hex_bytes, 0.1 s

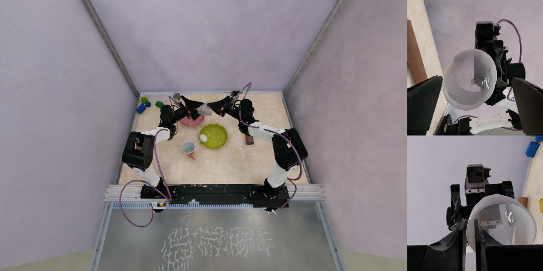R 14 669 564, -82 -7 57, 1 99 14, 7. L -35 695 567, 82 -10 57, 1 -98 -19, 86. Camera 965, -3 87 49, 100 3 0

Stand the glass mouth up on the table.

7FA7FF7FF800800800FFF8137FF7E1800800800002
